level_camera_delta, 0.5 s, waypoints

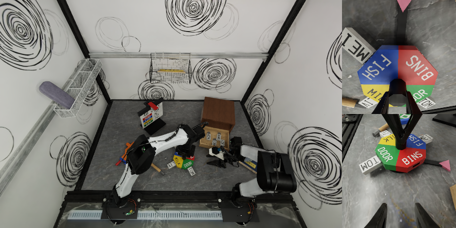R 234 837 341, -85 53 8, 10 0 100, 38. L 88 819 362, 1 100 0, 96 -1 -29, 26. Camera 894, 1 77 64, 100 -1 0

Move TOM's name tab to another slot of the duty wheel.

R500500500500500500499 L499507500498415501493
